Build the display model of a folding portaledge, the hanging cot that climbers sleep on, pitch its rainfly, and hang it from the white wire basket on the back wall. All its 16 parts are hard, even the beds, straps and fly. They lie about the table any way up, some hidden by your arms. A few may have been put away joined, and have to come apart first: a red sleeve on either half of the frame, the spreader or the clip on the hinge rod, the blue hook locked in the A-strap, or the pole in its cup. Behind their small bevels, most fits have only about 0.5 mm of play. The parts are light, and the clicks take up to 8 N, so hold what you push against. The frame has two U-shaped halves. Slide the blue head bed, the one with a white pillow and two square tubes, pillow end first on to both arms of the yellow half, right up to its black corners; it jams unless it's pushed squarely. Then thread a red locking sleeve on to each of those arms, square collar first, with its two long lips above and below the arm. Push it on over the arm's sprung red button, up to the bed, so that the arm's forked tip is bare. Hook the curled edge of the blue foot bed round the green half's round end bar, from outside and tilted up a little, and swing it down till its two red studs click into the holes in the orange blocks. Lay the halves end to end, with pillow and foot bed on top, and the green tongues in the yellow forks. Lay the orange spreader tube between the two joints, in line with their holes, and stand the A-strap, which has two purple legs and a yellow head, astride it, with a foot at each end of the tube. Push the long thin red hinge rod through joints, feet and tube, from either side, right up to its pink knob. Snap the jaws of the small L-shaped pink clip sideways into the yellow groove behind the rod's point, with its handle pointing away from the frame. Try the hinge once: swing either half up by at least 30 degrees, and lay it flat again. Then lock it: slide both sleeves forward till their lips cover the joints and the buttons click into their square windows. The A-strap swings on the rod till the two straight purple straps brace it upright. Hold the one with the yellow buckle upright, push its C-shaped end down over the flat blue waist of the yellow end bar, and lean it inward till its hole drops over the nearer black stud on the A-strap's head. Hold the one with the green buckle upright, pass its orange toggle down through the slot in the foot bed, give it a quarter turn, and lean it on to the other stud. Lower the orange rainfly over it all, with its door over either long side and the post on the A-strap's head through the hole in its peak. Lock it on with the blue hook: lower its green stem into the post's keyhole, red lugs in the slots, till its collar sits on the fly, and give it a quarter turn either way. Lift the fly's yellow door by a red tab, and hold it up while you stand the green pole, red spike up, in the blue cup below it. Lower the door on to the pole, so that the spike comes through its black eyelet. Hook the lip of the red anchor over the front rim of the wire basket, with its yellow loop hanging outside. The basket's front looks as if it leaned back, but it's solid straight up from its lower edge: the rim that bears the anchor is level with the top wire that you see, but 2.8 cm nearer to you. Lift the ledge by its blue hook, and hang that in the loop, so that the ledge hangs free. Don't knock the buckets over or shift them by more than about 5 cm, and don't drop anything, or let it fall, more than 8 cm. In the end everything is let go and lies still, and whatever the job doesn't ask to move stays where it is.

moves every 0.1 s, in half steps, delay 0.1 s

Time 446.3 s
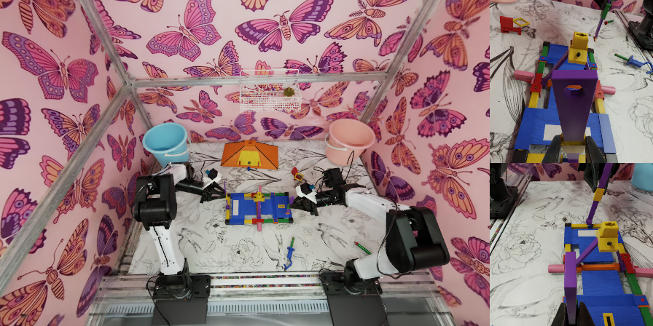C551 R541679344408539499500501600009 L476686359593536494501479402018

L501508508
L501506508
L502506510
L502506510503500504490
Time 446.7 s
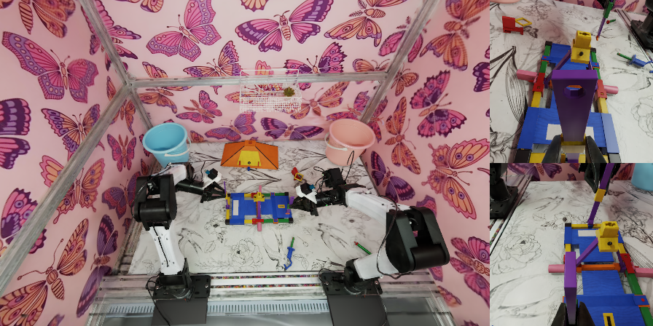C551 R541679344408539499500501600009 L476686359593536494502480402018

L501506508507500503490
L500508500517500503490
L501508492521500502490
L499506492519500503490
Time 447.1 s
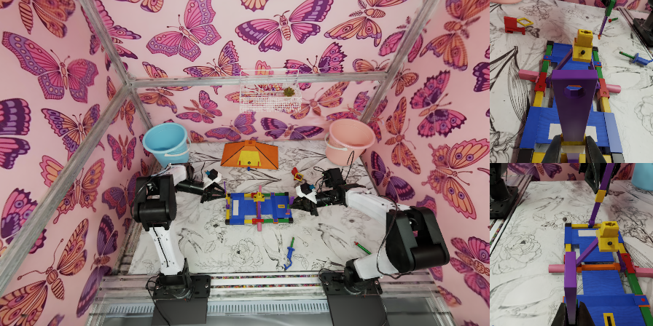C551 R541679344408539499500501600009 L476687359593537496502483401018

L499506496521500502490
L497508496521500502490
L497510494519500503490
L498510498514500501490
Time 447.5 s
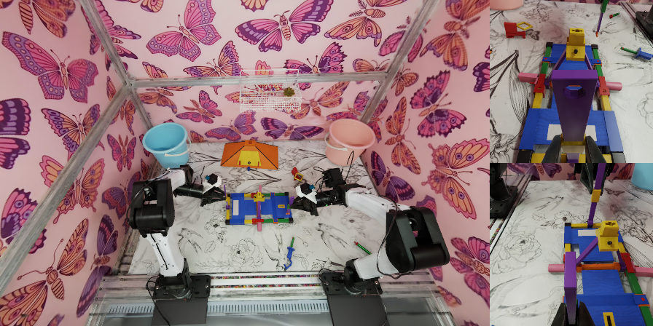C551 R541680344408539499500501600009 L476687356593537499502492400018

L498514500509500503490
L498512502
L498510502
L498506502
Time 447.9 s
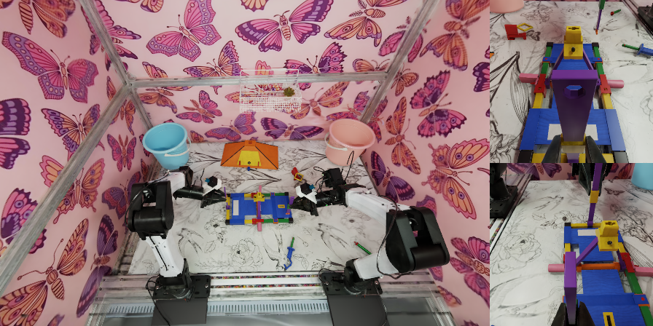C551 R541680344408539500500501600009 L476688355593537501502496400018

L498506502
L498506502
L498506502
L498506502
L498506502
L500504502
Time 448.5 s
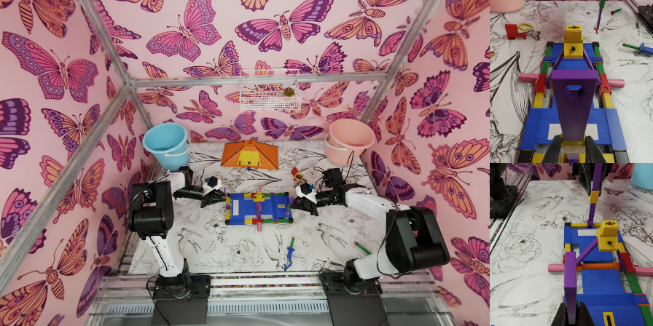C551 R541680344408539500500501600009 L476688356593537501502497400018

L500504502
L500504502
L498504502
hold
hold
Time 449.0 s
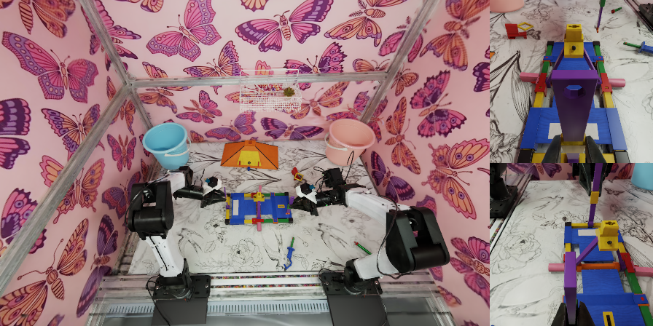C551 R541680344408539500500501600009 L476688356593538501502497400018

hold
L502512500500502500490
L504520497
L502520498
L502518498
L512512500496502513490
L524510500497500527490
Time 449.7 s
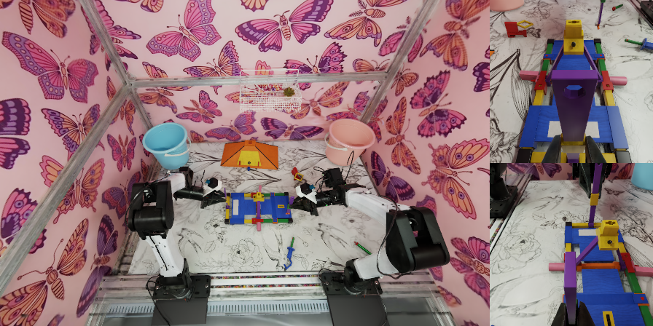C551 R541680344408539500500501600009 L476690356592539501502498400018

L533508500497500541490
L536506500499498549490
L535510502497496549490
L531512505497492549490
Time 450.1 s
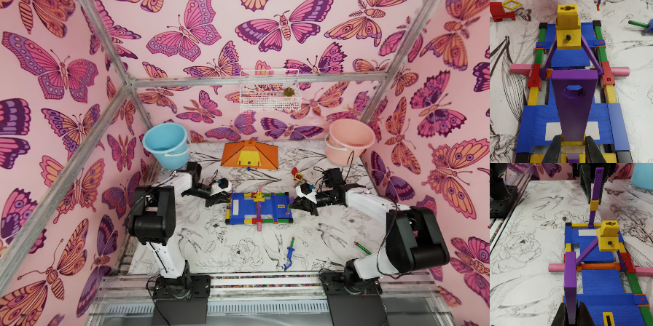C551 R541680344408539500500501600009 L482691355583556499499500400018

L530514507495492550490
L530516507497492551490
L519512507496492535490
L515512505498492533490
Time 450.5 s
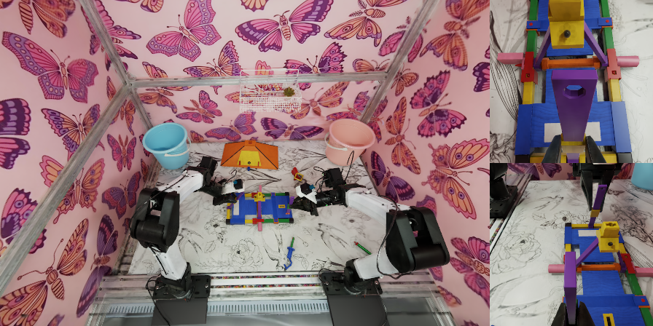C551 R541680344408539500500501600009 L488694355566575500500500400018

L511512506497492531490
L515514503497494531490
L509510504496494523490
L505510505496494521490
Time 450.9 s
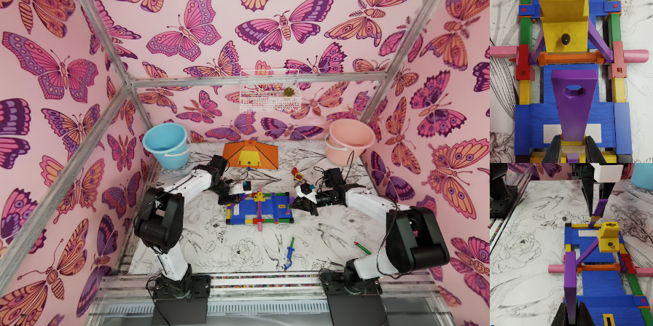C551 R541680344408539500500501600009 L491696355554584501501501400018

L507510505496494521490
L511512504496496525490
L513514504496496525490
L507510503497496519490
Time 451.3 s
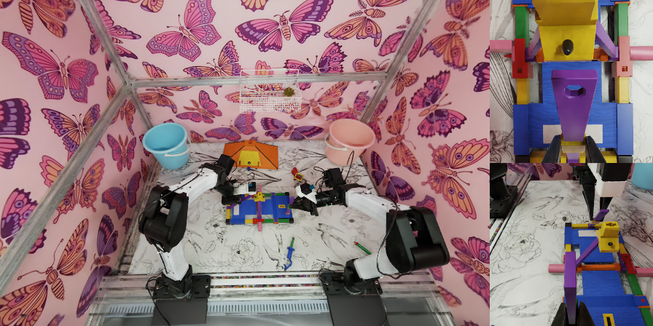C551 R541680344408539500500501600009 L493697355545590501502501400018

L501506504496496513490
L499502504497496507490
L501502504497496505490
hold
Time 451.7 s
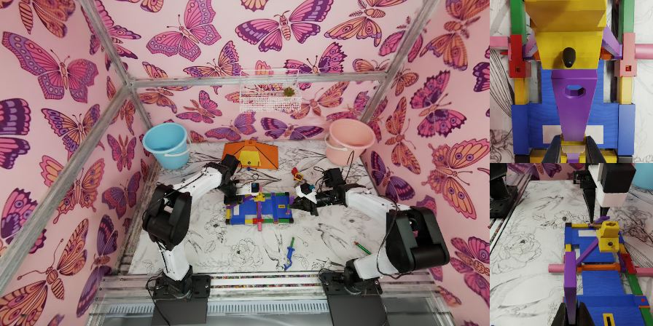C551 R541680344408539500500501600009 L493698356539592501502500400018

hold
hold
hold
hold
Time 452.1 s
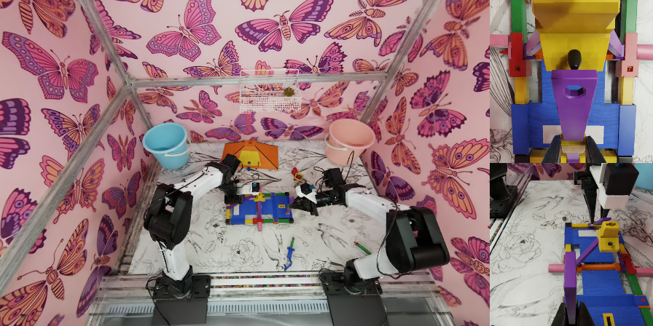C551 R541680344408539500500501600009 L493698356538592501504499400018

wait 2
L502502500500502502490
L504502501499502506490
L506506501500502510490
L508506501500500512490
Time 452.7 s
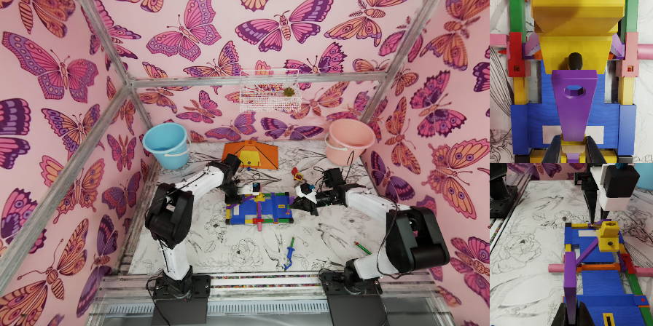C551 R541680344408539500500501600009 L494699356536593500503499400018

L508506501500500512490
L508506501500500512490
L504506501501500508490
hold
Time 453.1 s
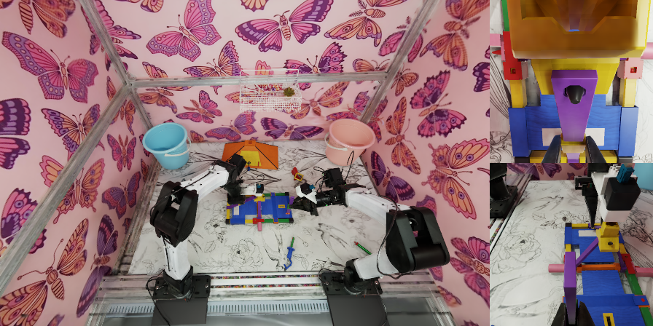C551 R541680344408539500500501600009 L495700356529596500502499400018

hold
hold
L500502500500498502516
L500502500500498502516
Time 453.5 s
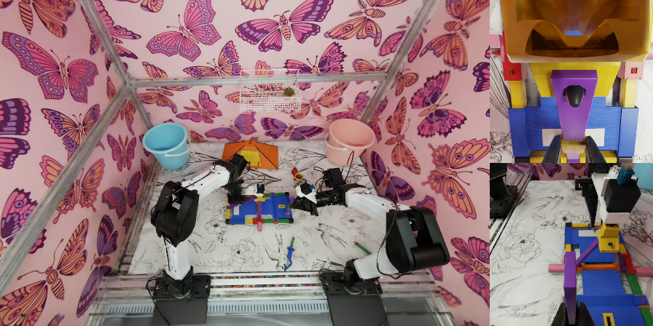C551 R541680344408539500500501600009 L495700356529596500503499400019

L500502500500500500513
hold
hold
hold
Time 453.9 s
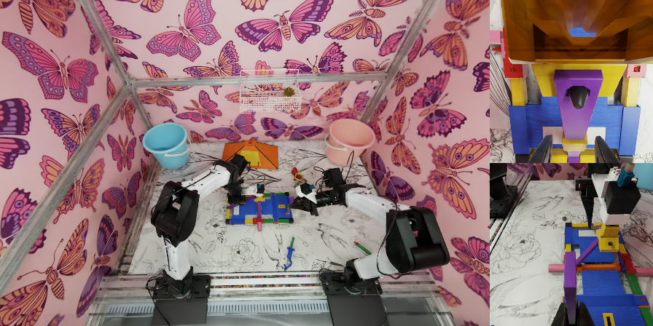C551 R541680344408539500500501600009 L495700356527596501503500400033

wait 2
L494474499
L486450500
R496506521 L487420504501498496500
R493510542 L489398508503494493500
R491514550 L489400506505494493500
R489528561 L495422517506484491500
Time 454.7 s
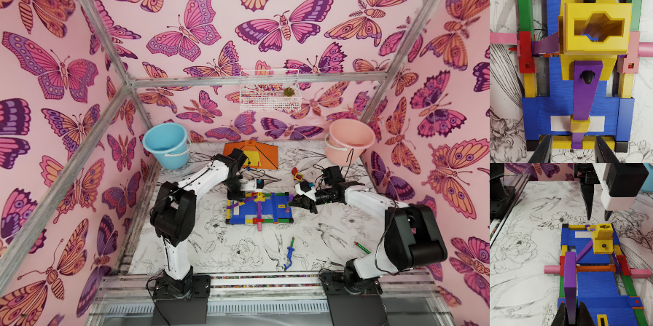C551 R540679348408539500500500600009 L494692358528596501504500400033

R486536570 L497448531510476486500
R487534563 L500468533508474486500
R489546541 L505472550513466483500
R493556516 L512472565518462478500
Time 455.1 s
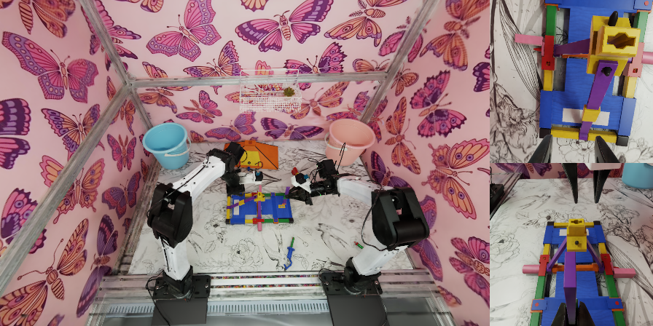C551 R539683358408539500500501600009 L494687362531595506513502401033

R495548505 L514474579522456476500
R496540499 L513476585522452474500
R497530492 L513480585522452474500
R497526492494498499493 L514482587522452474500
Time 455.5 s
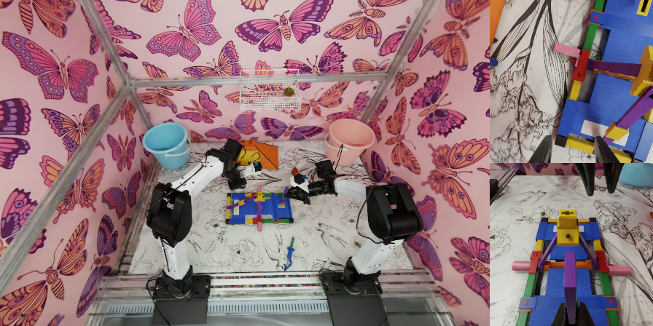C551 R539686360408539501500499600009 L496685372537591520532508406033

R496526491492498499493 L512486589522450476500
R496526491492498499493 L509488594522448476500
R498522490494498499493 L509492594522448478500
R499512492 L509494594522448478500
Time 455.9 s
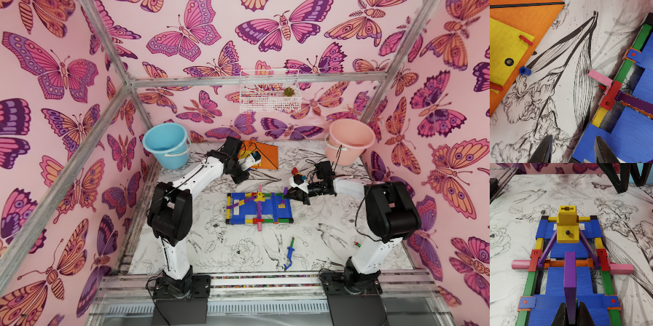C551 R539688360408539500500501600009 L500683383541584536552511415033

R499504496 L507490594524448477500
L509488596526448477500
L507486596526448477500
L505484597526446477500
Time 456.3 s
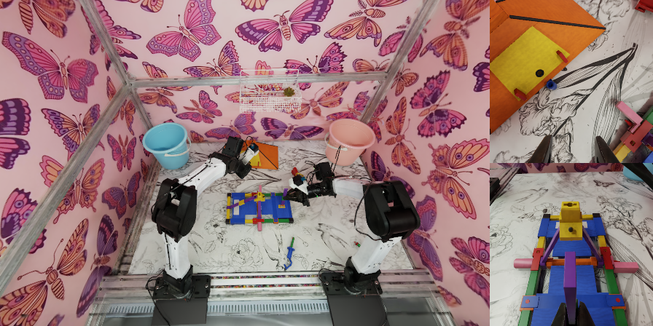C551 R538689359408539499500502600009 L501684395538577551571511430033

L507480596526446477500
L509470598530446474500
L512456601532446474500
L510450604534446472500
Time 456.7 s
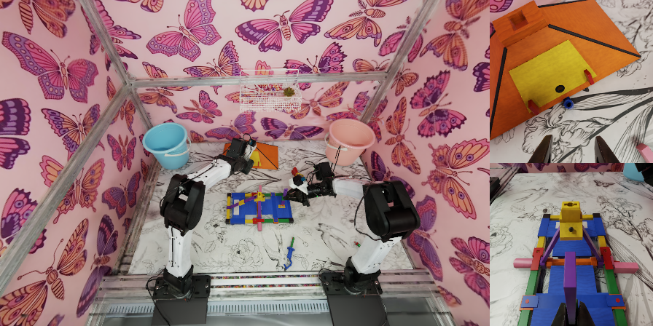C551 R538689359408539499499502600009 L502688406531571564586508449033

L506450580529460479500
L502456571527462481500
L501460563525464483500
L504460566525464483500
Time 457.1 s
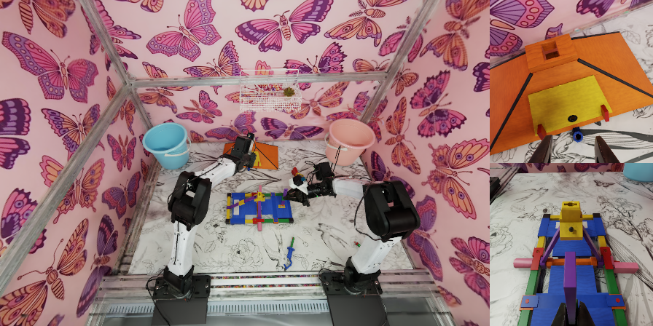C551 R538689359408539499499501600009 L503686416524563574594505466033

L503464550522472486500
L500466545520474486500
L499464541518476489500
L500464543518478489500
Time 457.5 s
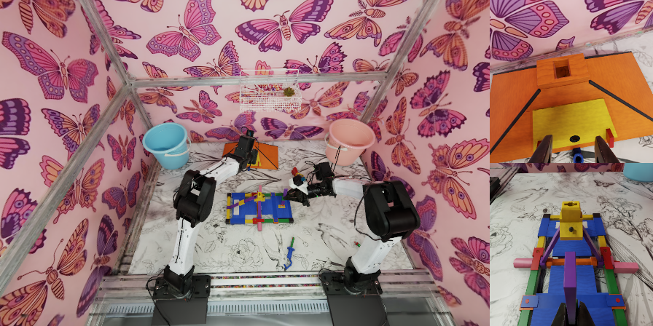C551 R538689359408539499499501600009 L504686422518558579597502477033

L501466538519480491500
L500470535517480491500
L500470535517480491500
L502468534517480491500
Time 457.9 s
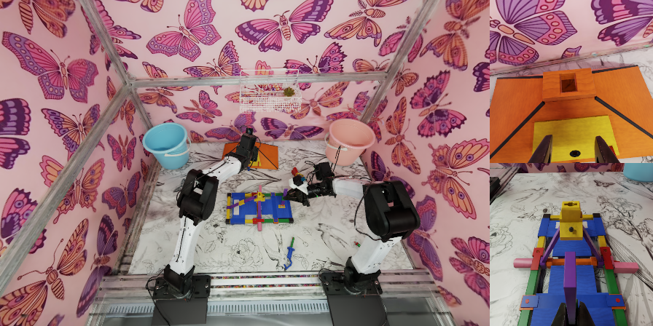C551 R538689359408539499499501600009 L504685426514555582599499484033

L501470528517484493500
L498470523515488493500
L497470517513490496500
L497472517513492496500
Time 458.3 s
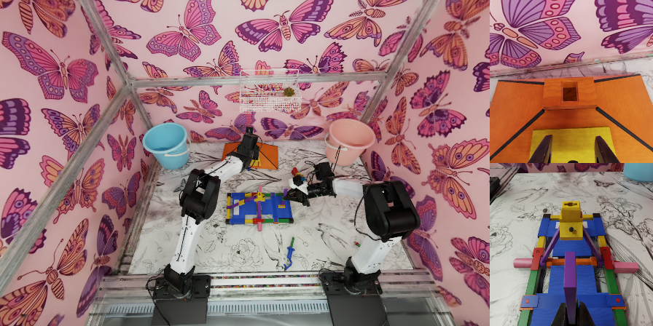C551 R538689359408539499499501600009 L505685428512553584599498488033

L497472515511492496500
L499472514511492496500
L498476513510492498500
L500482510508496499500
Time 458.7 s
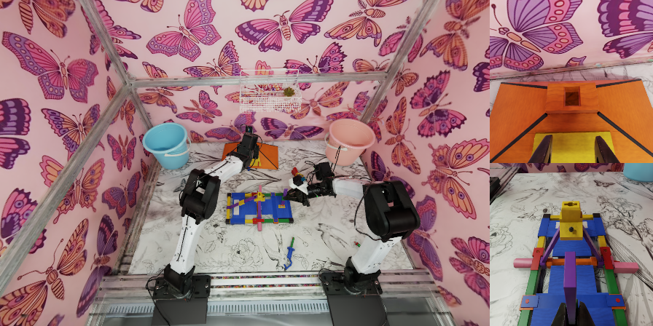C551 R538689359408539499499501600009 L504683429510551585599497490033

L501490506
hold
hold
hold
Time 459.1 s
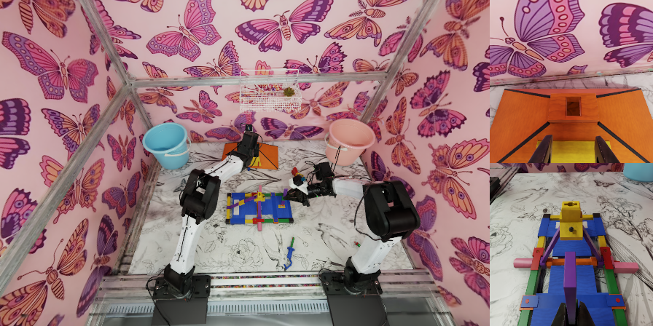C551 R538689359408539499499501600009 L504681430509548587600497491033

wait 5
R500504500
R498508500
R500508500
R498506500
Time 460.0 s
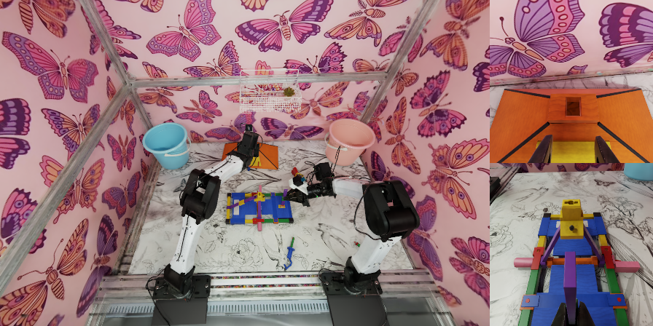C551 R538690359408539498499502600009 L504681430509548587600497491033

R498504502
R498504502
R498506502
R498508502
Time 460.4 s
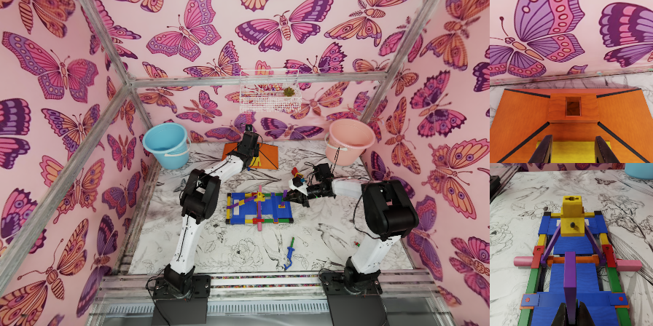C551 R538691358408539498499502600009 L504681430509548587600497491033

R500508502
R500510500
R500508500
R500504502
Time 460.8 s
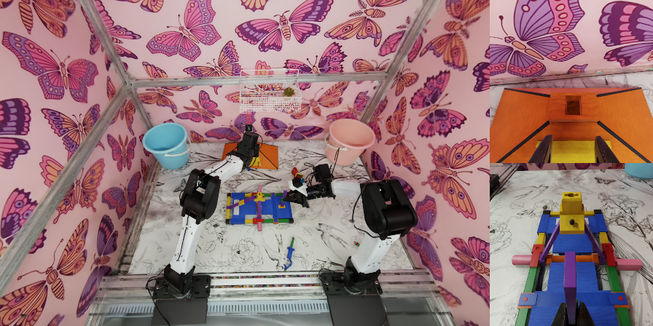C551 R538692359408539499499502600009 L504681430509549587600497491033

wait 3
R500506502
R500512502
R500512502
R500514502
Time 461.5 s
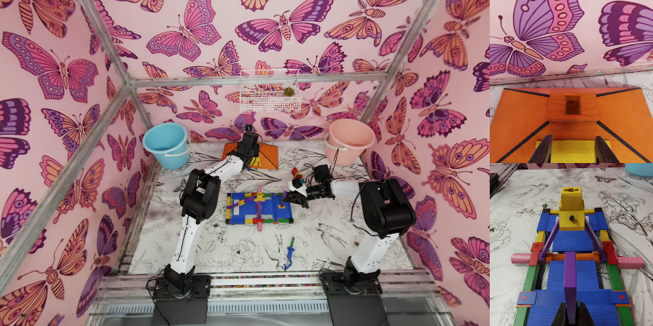C551 R538694359408539498499502600009 L505681430509549587600497491033

R500514502
R500512502
R500506502
hold
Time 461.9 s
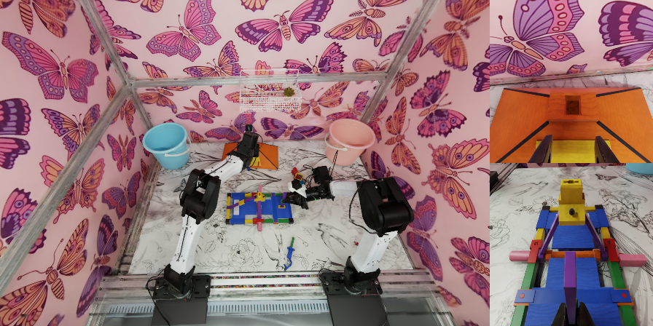C551 R538696359408539498499502600009 L505681430509549587600497491033

hold
R502504500
hold
hold
hold
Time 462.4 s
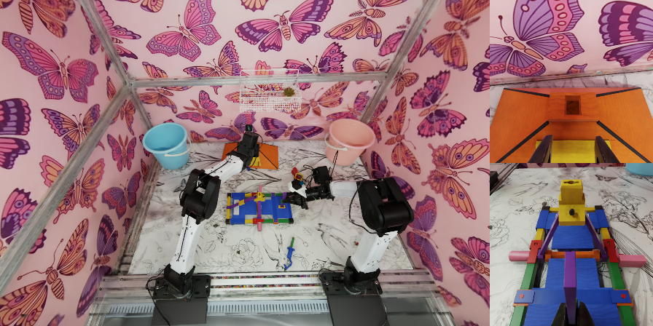C551 R538696359408539498499502600009 L505681430509549587600497491033

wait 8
R502496502500502500493
R502492502
R500486502
R500482502
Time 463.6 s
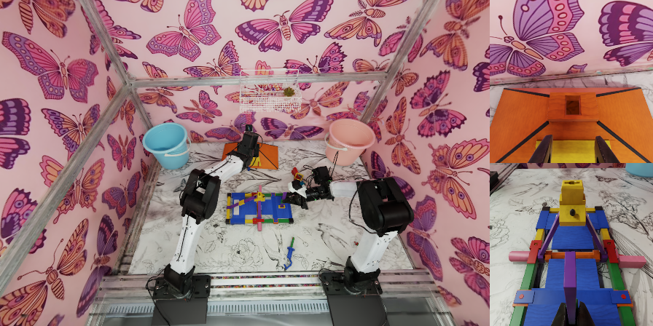C551 R538696359408538499499501600009 L505681430509549587600497491033

R500482502
R500482502
R500482502
R500482502
R500482502
R500482502
R500482502
R498484502
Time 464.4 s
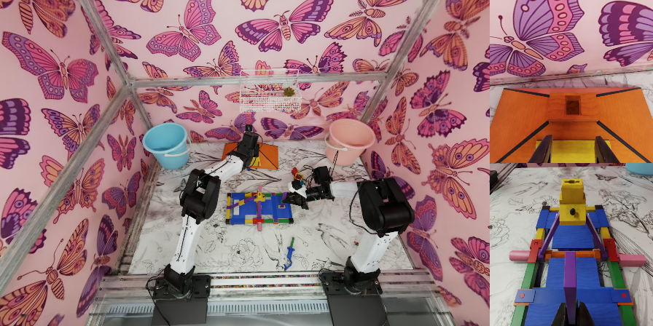C551 R538695358408539499499502600009 L505681430509549587600497491033

R498486502
R499490504
R499494504
R498494502
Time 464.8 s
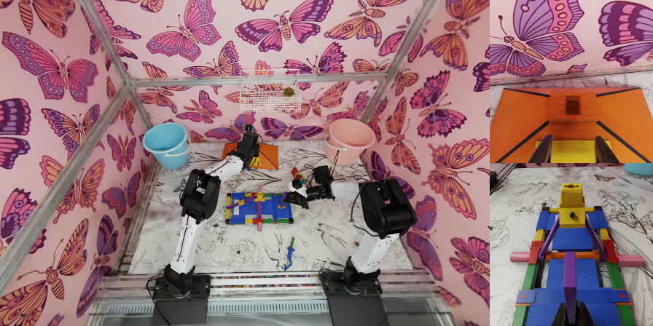C551 R538694358408540499500502600009 L505681430509549587600497491033

R498494502
R498494502
R498494502
R498494502
R498494502
R498496500
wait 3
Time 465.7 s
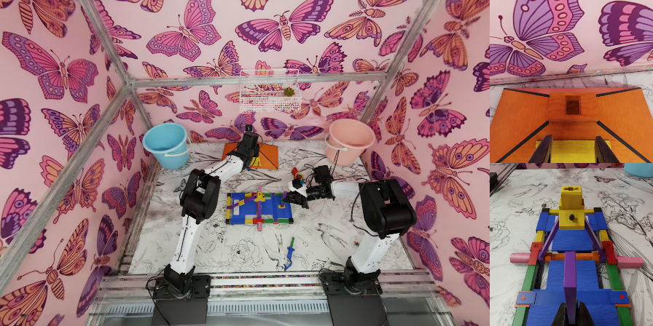C551 R538694359408539499500501600009 L505681430509549587600497491033

hold
hold
R498498500500514500493
R498498500500526500493
R500500500500540498493
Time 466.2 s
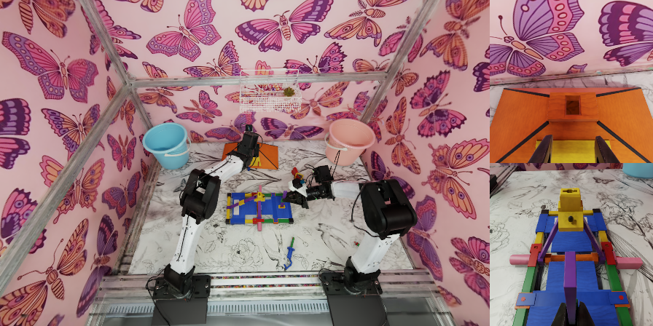C551 R538693358407538501502502600008 L505681430509549587600497491033

R498504511500548498493
R497506519500554498493
R499504527500560498493
R503502530502548498493
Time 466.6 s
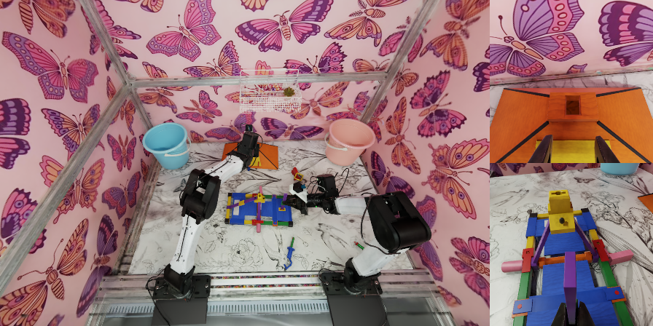C551 R538693355409538518521503598009 L505681430509549587600497491033

R503498530502534500493
R507498529504522499493
R508502521504516497493
R507504515506512497493
